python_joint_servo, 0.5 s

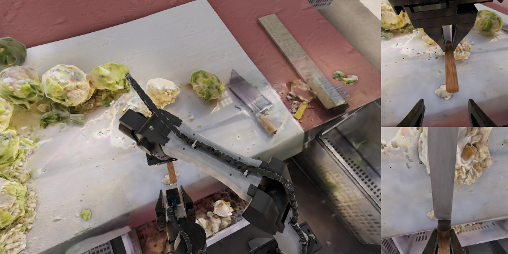R joints 33 127 120 -78 8 43, 387 -5 119, 14 -8 -99, -18 -98 5, 16. L joints -54 79 22 28 -39 -16, 281 24 107, 91 -18 -37, -21 -98 -5, 57. Camera 160 26 746, 41 -19 -89, -41 -91 1
right.servo_j([0.582, 2.214, 2.091, -1.369, 0.144, 0.748])
right.gripper.move(0.016)
left.servo_j([-0.938, 1.372, 0.379, 0.497, -0.676, -0.280])
left.gripper.move(0.057)

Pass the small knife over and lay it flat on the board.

right.servo_j([0.591, 2.215, 2.110, -1.362, 0.169, 0.777])
right.gripper.move(0.009)
left.servo_j([-0.948, 1.377, 0.396, 0.541, -0.725, -0.290])
